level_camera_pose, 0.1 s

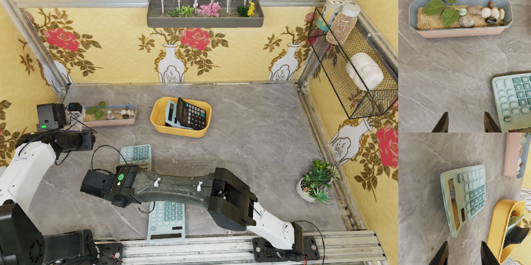R -210 717 329, -14 73 67, 0 -67 74, 35. L -369 677 434, 1 82 57, 100 -3 2, 37. Camera 829, 1 82 57, 100 -2 0
R448679332486573567500433574035 L408669358501582557600497502037

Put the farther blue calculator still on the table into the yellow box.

R447681332491572569492431572034 L406670358498582557600500504038
